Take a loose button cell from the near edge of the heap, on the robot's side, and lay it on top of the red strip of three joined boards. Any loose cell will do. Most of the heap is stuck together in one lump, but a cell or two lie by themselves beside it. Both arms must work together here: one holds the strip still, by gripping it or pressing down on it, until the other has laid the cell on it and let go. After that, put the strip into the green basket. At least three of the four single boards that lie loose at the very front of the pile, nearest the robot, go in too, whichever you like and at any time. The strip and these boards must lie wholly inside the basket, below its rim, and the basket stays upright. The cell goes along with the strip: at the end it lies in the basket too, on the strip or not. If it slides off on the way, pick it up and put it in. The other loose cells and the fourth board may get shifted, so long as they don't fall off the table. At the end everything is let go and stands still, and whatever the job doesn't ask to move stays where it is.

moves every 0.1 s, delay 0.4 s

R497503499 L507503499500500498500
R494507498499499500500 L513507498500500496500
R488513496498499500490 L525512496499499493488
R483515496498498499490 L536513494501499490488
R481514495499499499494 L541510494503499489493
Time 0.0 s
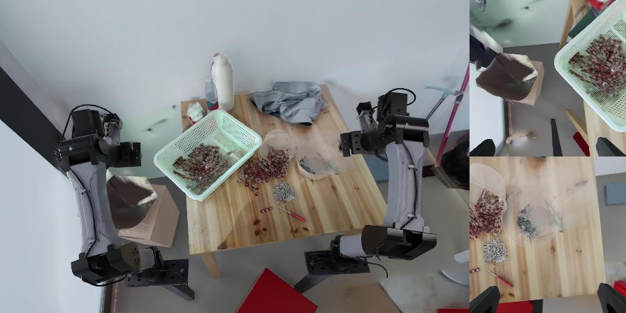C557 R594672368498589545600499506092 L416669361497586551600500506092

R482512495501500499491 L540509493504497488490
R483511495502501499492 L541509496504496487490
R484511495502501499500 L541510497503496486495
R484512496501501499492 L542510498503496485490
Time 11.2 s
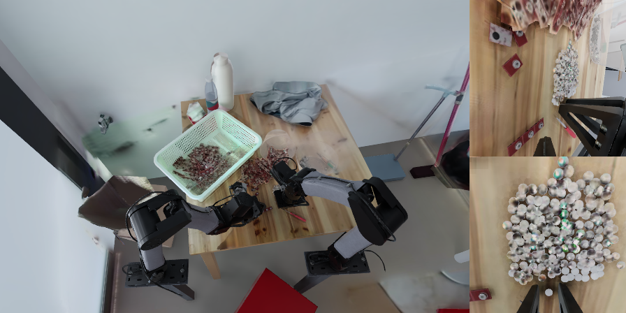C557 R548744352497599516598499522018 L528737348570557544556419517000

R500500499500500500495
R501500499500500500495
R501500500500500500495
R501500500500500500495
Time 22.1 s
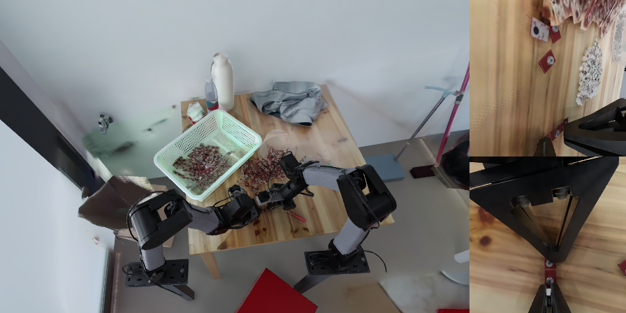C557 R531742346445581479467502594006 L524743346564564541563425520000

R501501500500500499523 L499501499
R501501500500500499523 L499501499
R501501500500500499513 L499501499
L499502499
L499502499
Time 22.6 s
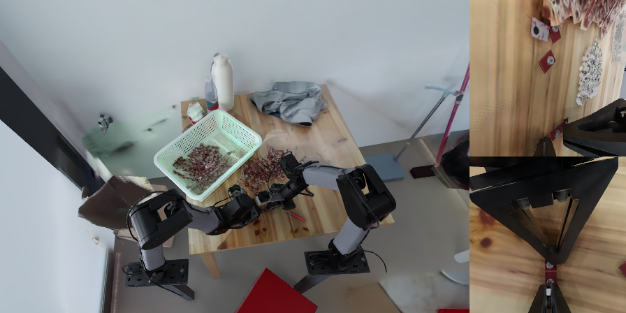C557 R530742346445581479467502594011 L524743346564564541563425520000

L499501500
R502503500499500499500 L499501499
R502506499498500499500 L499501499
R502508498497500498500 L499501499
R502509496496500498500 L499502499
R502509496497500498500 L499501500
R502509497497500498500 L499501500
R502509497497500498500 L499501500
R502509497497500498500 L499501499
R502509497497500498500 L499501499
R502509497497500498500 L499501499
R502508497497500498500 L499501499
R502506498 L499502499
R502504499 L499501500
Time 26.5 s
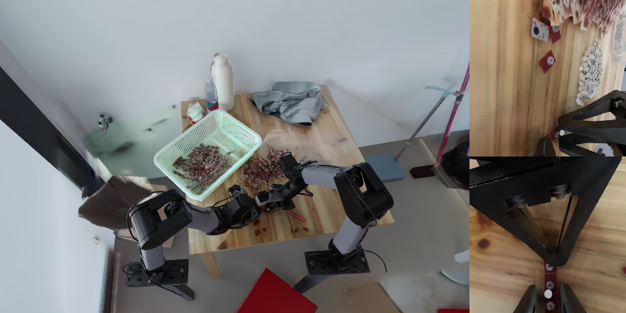C557 R530743346444580477467504594022 L524743346564565541563425520000

R503503500499500498495 L499502499
R503503500499499498495
R503503500499499498495
R503503500499499498495
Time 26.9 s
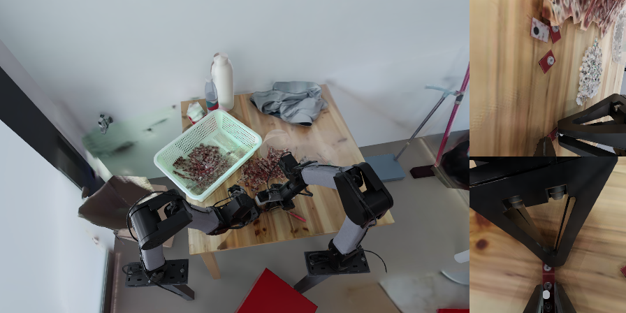C557 R530743346444580478467503594012 L524743346564565541563425520000

R503503500499500498506
R503503500
R503503500
R503503500
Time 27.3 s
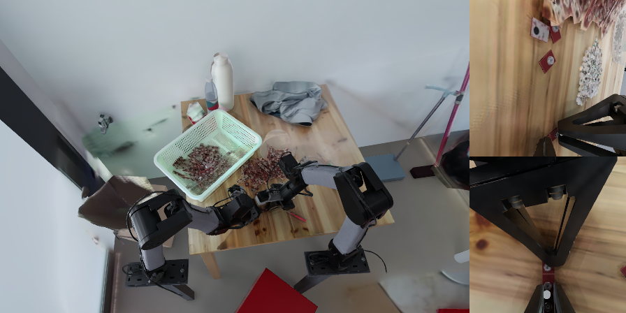C557 R530743346444580478467503594011 L524743346564565541563425520000

R503503500
R503503500
R503503500
R503503500
R503503500
R503503500
R503503500 L500499501500500500500
R503503500 L502497502501500498500
R503503500499499497500 L503496502
R503503500499499497500 L504495503502500497500
R503503500 L499492498502500497500
R503503500 L494490493502500497500
R502502500500500498500 L487482485502500497514
R502501500501500499500 L484472481501500496508
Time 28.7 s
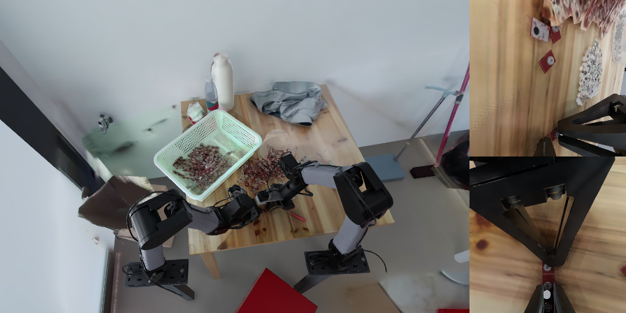C557 R530743346444580477467504594011 L524743346564565541563425520000

R501501500 L486465481501500495500
R502496501 L489457484502500494507
R503491501 L497443490503499490510
R504487501 L501437493504499488506
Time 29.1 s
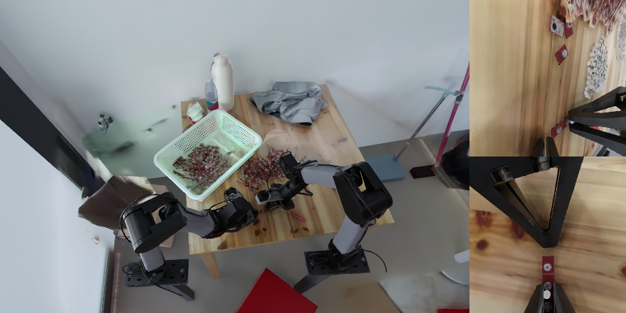C557 R530743346444579477467504594011 L520743343563566542564426520004

R502467507501503500500 L495433491504498488513
R499447514501506500500 L489432488503498489513
R491431524503510500500 L483428487502498489522
R487425526503513500500 L479426488502498490516
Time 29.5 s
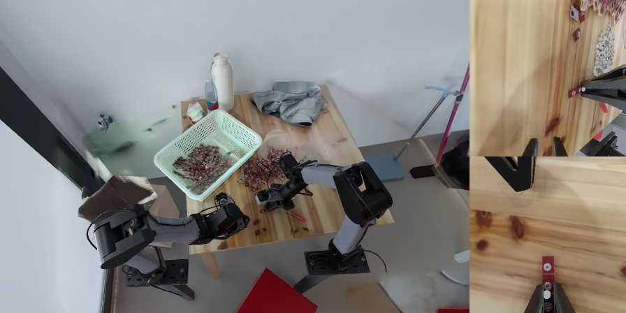C557 R530743346444579477467504594011 L510739335559571539570431520015

R485431525500517499500 L476425490502498490524
R485437525498520498500 L473426490502499490516
R483449525498521498500 L474432491502499490524
R483458526498521498500 L475438492502499491517
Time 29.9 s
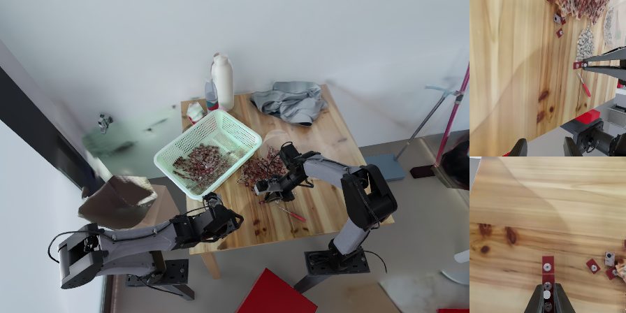C557 R528731353442579481473503596011 L501723328560569540568430520038

R485468525498520498500 L480444494502500491509
R483476530498522497500 L487449497502500490506
R481482535499523497500 L493453498503501489506
R484487531500520498500 L501457498504502488500
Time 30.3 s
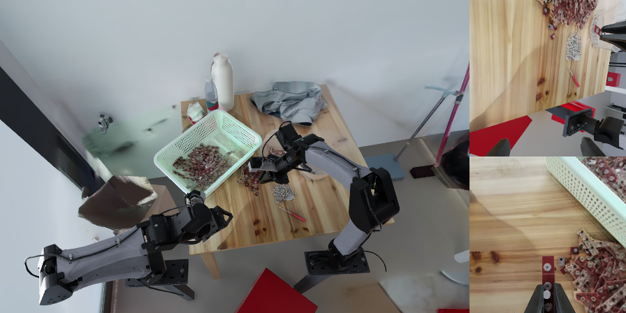C557 R522713363439579493490502600011 L490708323560569540568429520069

R482488536502521499500 L508459500504502486500
R479486543504523500500 L513460502505502485500
R479485541506520501500 L516459503505502484500
R477485544507521502500 L517457504506502483500
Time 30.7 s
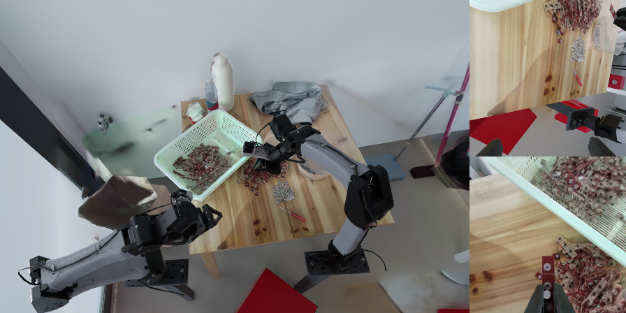C557 R517708371441581502510505599011 L481703321556572540570432523078

R477485547507523502500 L518457505506502482500
R478484544508520502500 L519457505506502482500
R477485546508521502500 L519456505506502482500
R477485547508523502500 L519456505506502482500
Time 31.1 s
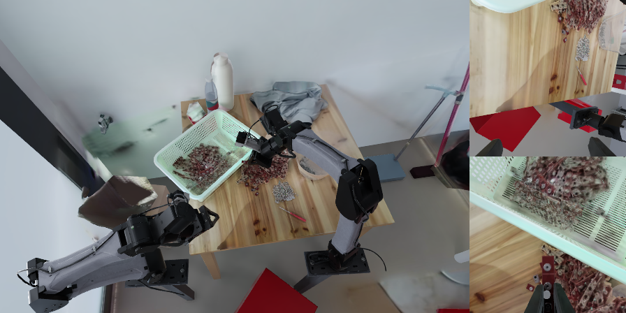C557 R513708378445583509526508596011 L479703320555574540571434523079

R479484543508520502500 L519456505506502482500
R478487544508521502500 L519456505506502482500
R478489546508523502500 L519457505506502482500
R480489541508520502500 L519456505506502482500
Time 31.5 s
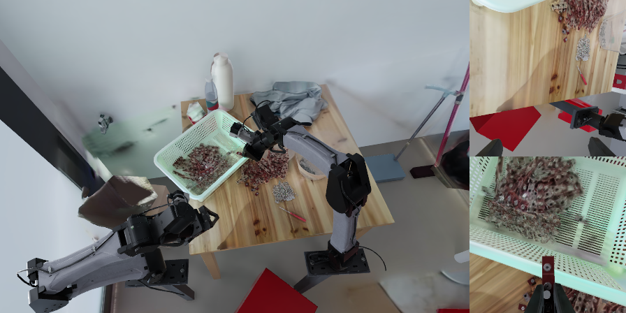C557 R508709388449584518544507590011 L479703320555574539572434523079

R481496540508521501500 L517461506506501484500
R482500541507522501500 L516465506506501485500
R483498539508520501500 L516466506506501485500
R485508534507520501500 L516466506506501485500
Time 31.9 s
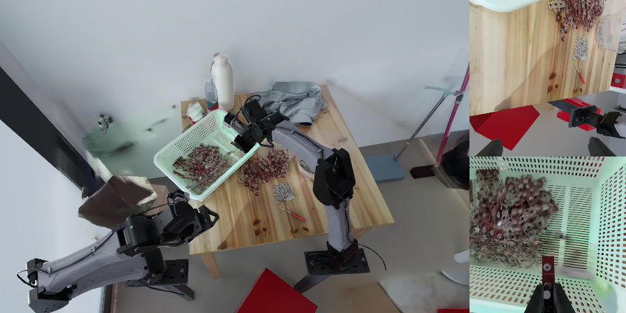C557 R502709399455584529560505580011 L479702320556573539571433523079

R488515530507519501500 L516466506505501485500
R487517530507518501500 L516467506505501486500
R486519531509517502500 L516467506506501486500
R486518530510516503500 L517467505506501486500
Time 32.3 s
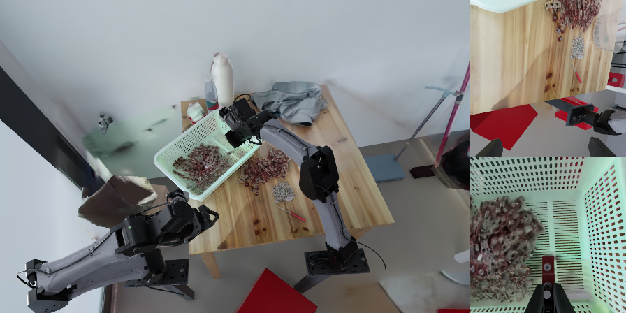C557 R496714409461584537573503568011 L480701320557572539570432522079

R487514528511514504500 L517467505506501486500
R487506525511511504500 L516467506506501486500
R488503523510508504500 L516467506506501486500
R488502521510506503500 L516467506506501486500
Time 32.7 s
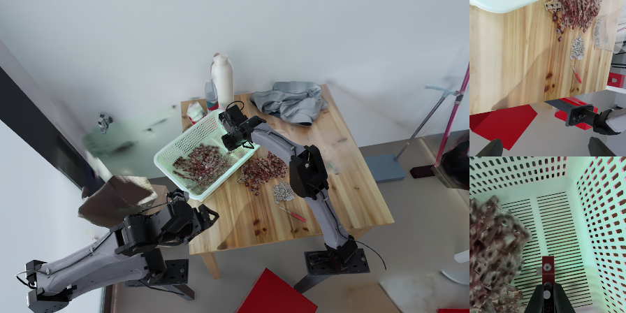C557 R494727414471587541583502555011 L480701320557572539570432523079

R488501520510505503500 L516467506506501486500
R488498519510504503500 L516467506506501486500
R488494518510504504500 L516469505505501486500
R488492518510503504500 L516471505505501487500
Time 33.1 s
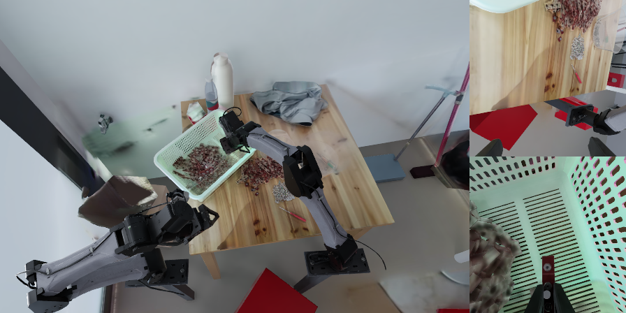C557 R493735417475586544588501548011 L480701320557572539570432523079

R489490516509503503500 L516472505505501487500
R489493516509503503500 L516472505505501487500
R489494516509503502500 L515472505505501487500
R489493516509503503500 L515472505505501487500
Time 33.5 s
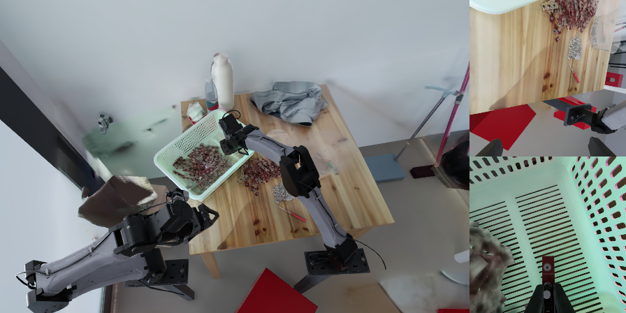C557 R493740419476586545589501546011 L480700320558571540569431522079

R490491515509502503500 L516472505505501487500
R491491513508502502500 L516472505505501487500
R492491512508502502500 L516472505505501487500
R492490512507502502500 L516472505505501487500
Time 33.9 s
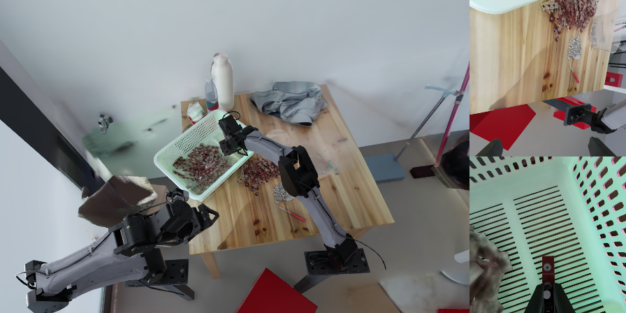C557 R492742420476586546589501546011 L480700320558571540569431522079

R492490512507502502500 L516472505505501487500
R492490512507502502500 L515474505505500488500
R492490512507502502500 L512480504504500490500
R492490511507502502500 L509486504503500493500
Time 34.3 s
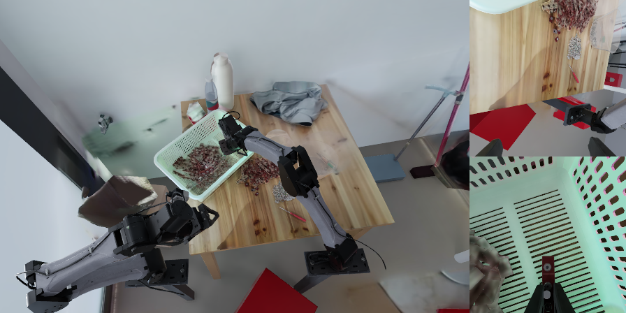C557 R491742420475585546589501546011 L480699320559571540569431522079

R493490510507502502500 L507489503502500494500
R494490509506502501500 L507490503502500495500
R494491509506502501500 L507491503502500495500
R494491508506501501500 L507491503502500495500
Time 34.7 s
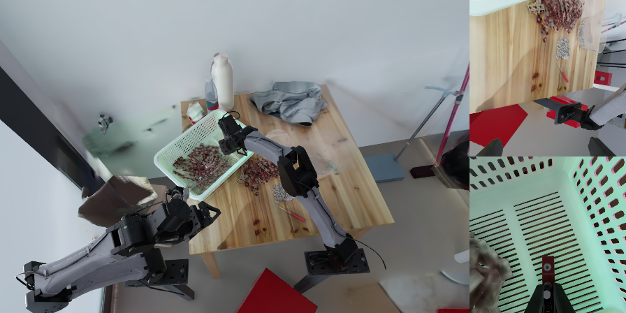C557 R491742421475585547589501546011 L482695321563566541565426520079

R494490508506501501500 L507491503502500495500
R494491508506501502500 L507491503502500495500
R494490508506501502500 L507491503502500495500
R494491508506501501500 L507491503501500495500
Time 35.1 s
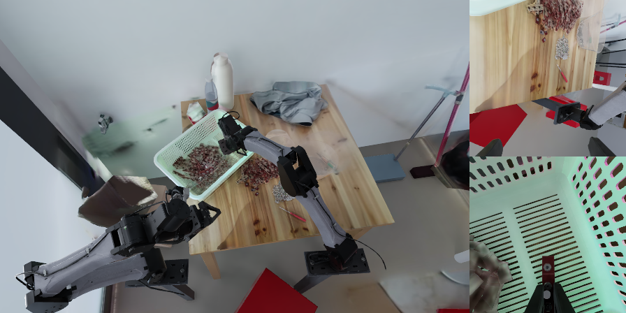C557 R491742421475584548589500545011 L482695321563566541564426520079

R494491507505501501500 L505493502501500496500
R495491507505501501500 L504495501
R495491507505501501500 L502496501
R495491507505501501500 L502497501
R495491507505501501500 L502497501
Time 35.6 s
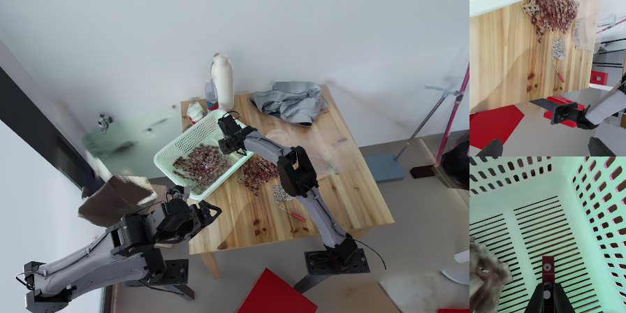C557 R491742422475584548589501545011 L483694321565564542563424519079

R495491507505501501500 L502497501
R494491507505501501500 L502497501
R495492506504501502500 L502497501
R497495504503501501500 L502497501
R499497503 L502497501
R500498502 L502497501
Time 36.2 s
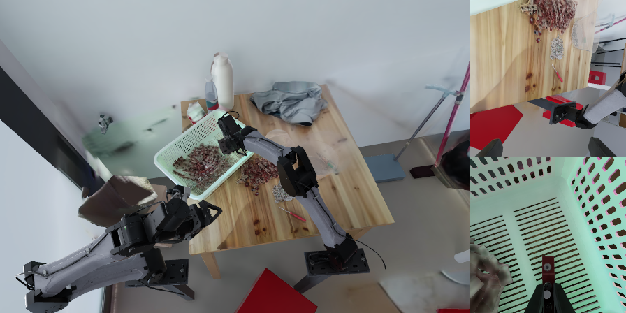C557 R491741422476584549589500545011 L483693321565563542562424519079

R499498502 L501498501
R499498502
R499498501
R499498501
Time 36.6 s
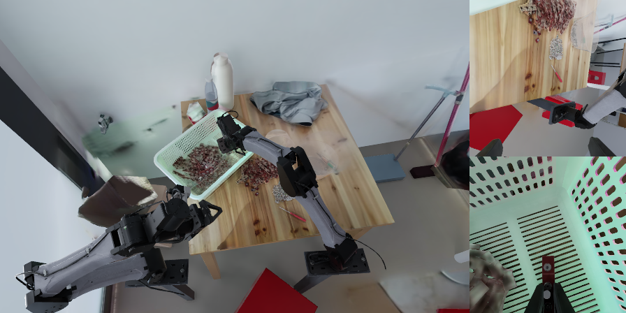C557 R490740423475582551589499545011 L483693321565563542562423518079

R499504501500500500500
R500511500499500499500
R500511500
R500507500
R500500500500500501529
R500499500501500501529
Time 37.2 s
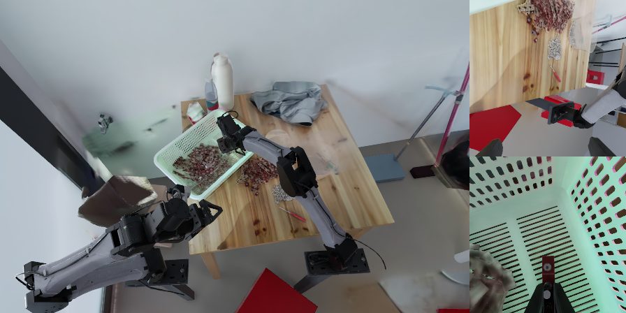C557 R490740423476582551590499545011 L484693321566562542561423518079

R501491498501500501516
R502485496
R506465488501498501500
R510444482502497501500
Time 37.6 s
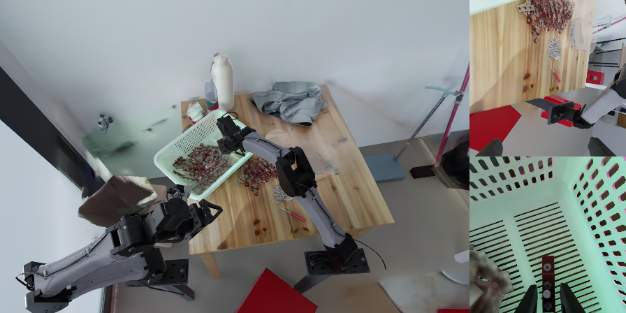C557 R490742423476583551590499545023 L484693322566562542561423518079

R514425473503496503500
R510428478504496504500
R511426474505495504500
R516438463504493503500
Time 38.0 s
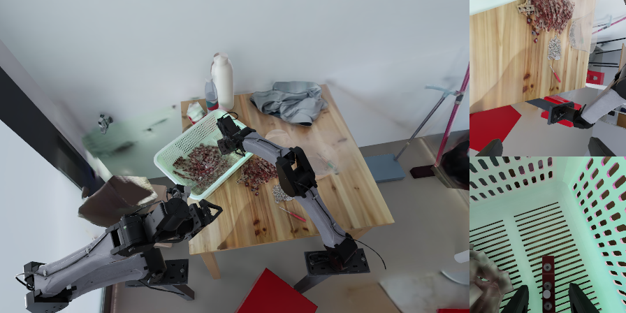C557 R490742422476583550590499545039 L484693322566562542561423518079

R524448449503491502500
R524454448505490504500
R518454455508489507500
R514460460509489508500
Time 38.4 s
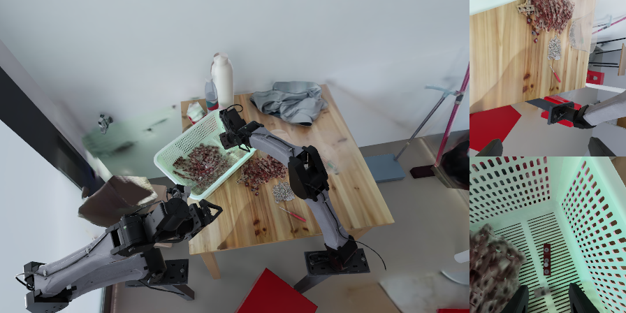C557 R493724417473580554589500546039 L484693322566562542561423518079

R512470460508489508500
R513478458508489508500
R513480457508489508500
R513483459509490509500
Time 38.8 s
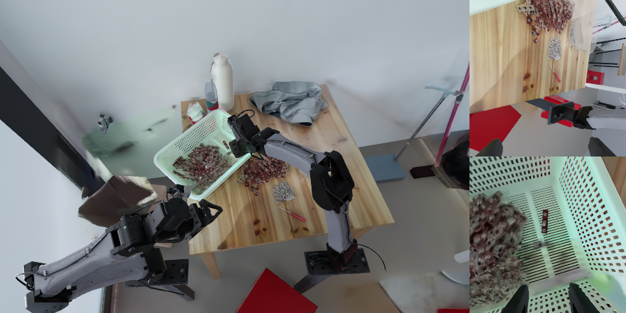C557 R503715402471580553586498551039 L484693322566562542561423518079

R512486460509490510500
R512490461509490510500
R509499465508490509500
R506506470508490509500
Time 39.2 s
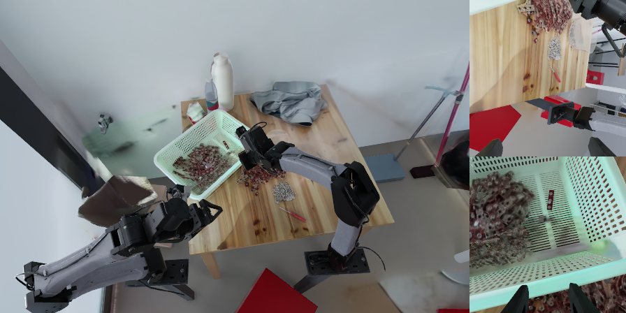C557 R510715389465577553582498557039 L484693322566562542561423518079

R504512473508491508500
R503518477508491508500
R500517482508492508500
R497512488508493509500
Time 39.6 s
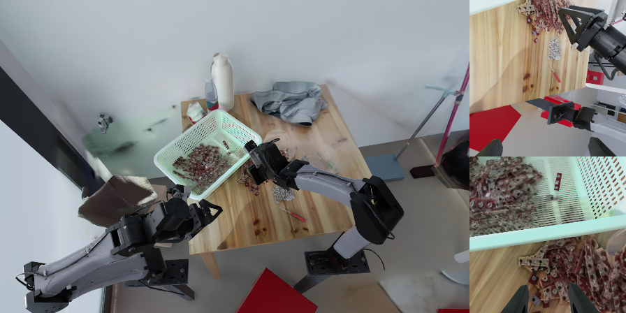C557 R516719377459573554579498561039 L484693322566562542561423518079

R494504492508494509500
R493504493507494508500
R495506492505495506500
R497510491503495505500
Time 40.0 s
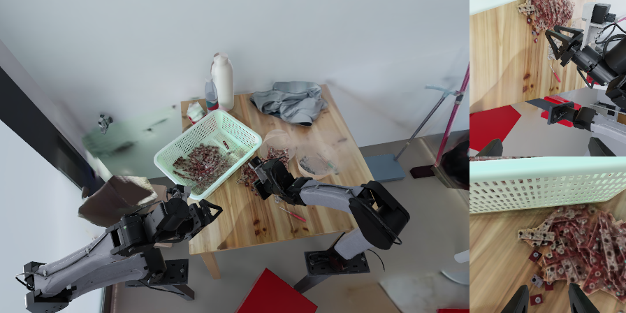C557 R521731369457572554576498565039 L484693322566562542561423518079

R498509491502495504500
R497507492502495504500
R497505492502496504500
R497503492501496503500
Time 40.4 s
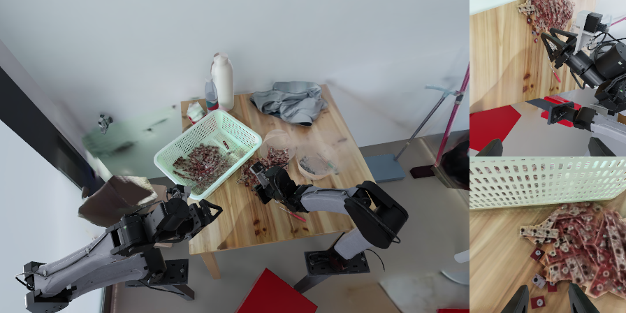C557 R520734368453568556576498565039 L484693322566562542561423518079

R498504491501496503500
R499505492501496503500
R500507491500496502500
R500505491500496502500
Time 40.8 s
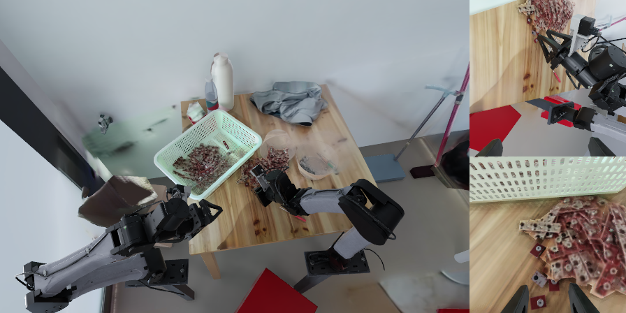C557 R521737368452567557575498566039 L484693322566562542561423518079

R499501492501496502500
R499500492501496502500
R499500492500496502500
R500501492500496502500
